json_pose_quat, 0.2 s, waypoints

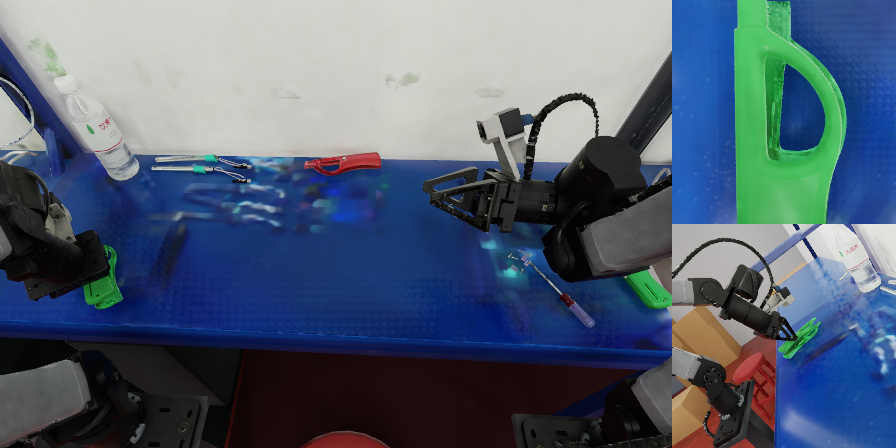R 270 -95 175, 6 100 3, 82 -3 -56, 69. L 204 427 37, 33 20 -92, 53 -85 1, 35. Camera -79 7 555, 61 6 -79, 6 -100 -3
{"right": {"position": [0.270, -0.095, 0.175], "rotation": [0.626, -0.624, -0.306, -0.354], "gripper": 0.069}, "left": {"position": [0.204, 0.427, 0.037], "rotation": [0.050, -0.942, -0.273, -0.189], "gripper": 0.035}}

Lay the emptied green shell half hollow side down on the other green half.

{"right": {"gripper": 0.070}, "left": {"position": [0.206, 0.423, 0.029], "rotation": [0.039, -0.945, -0.258, -0.195], "gripper": 0.030}}
